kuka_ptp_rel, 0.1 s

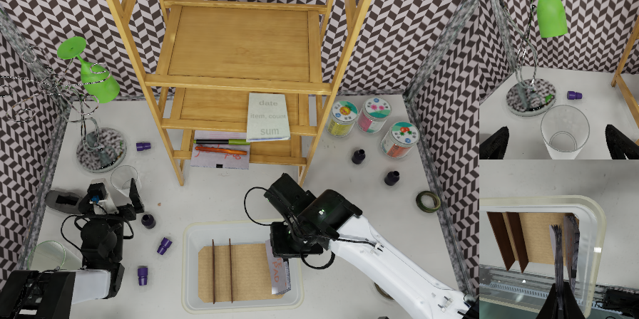R joints 41 86 77 -73 -8 40, 200 -100 166, 0 19 -98, 3 -98 -19, 7. L joints -4 91 14 70 -11 -2, 375 316 125, 98 14 -14, 14 -99 2, 95. Camera 15 -3 941, 47 0 -88, -2 -100 -1

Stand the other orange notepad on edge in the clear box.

R: PTP_REL {A1 0.01, A2 -0.33, A3 -0.33, A4 0.30, A5 -0.02, A6 -0.01}
R: GRIP(2.9)
